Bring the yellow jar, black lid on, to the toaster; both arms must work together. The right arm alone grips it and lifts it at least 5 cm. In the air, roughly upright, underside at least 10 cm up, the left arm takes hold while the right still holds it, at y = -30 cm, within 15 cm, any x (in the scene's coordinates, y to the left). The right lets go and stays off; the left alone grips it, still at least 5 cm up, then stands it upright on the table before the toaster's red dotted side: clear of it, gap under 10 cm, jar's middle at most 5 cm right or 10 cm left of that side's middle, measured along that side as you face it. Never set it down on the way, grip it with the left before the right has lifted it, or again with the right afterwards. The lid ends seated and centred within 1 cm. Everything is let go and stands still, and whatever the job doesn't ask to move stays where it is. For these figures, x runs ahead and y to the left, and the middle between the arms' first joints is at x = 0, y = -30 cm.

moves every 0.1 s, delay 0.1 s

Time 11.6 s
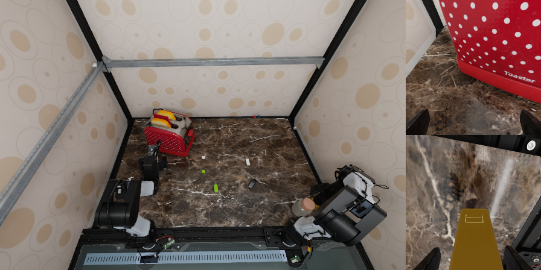C551 R634703309492600497518498402056 L433700373476541588597515519095

R500500500500500500460
R500500501500500500460
R500500500500500500460
R500500500500500500460
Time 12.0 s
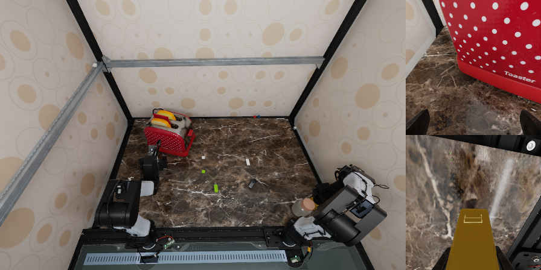C551 R635703309492600497518498402041 L433700373476541588597515519095

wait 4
R501490501501500499490
R502480502
R503459511503498496490
R504440519505496495490
R498433530507492495490
R489436536506489497490
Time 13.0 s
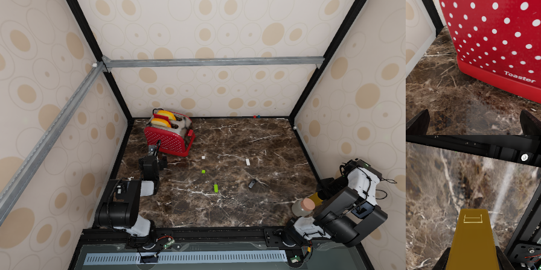C551 R637695312495600499518500402041 L433700373476541588597515519095

R467451533503487500490
R452463529500486502490
R437480518498488504490 L511497500501503500500
R432487511498490503490 L522495500502507499500
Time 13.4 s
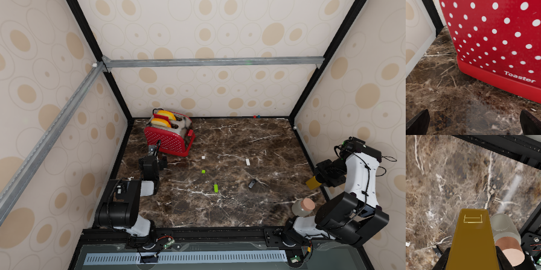C551 R628677326499600506536506407041 L433700373476541588597515519095

R431490506499492502490 L543489499503513498500
R431492504499494502490 L561483498505519497500
R432495503498495502490 L570476492507521497500
R433497503498496502490 L571474485508522496500
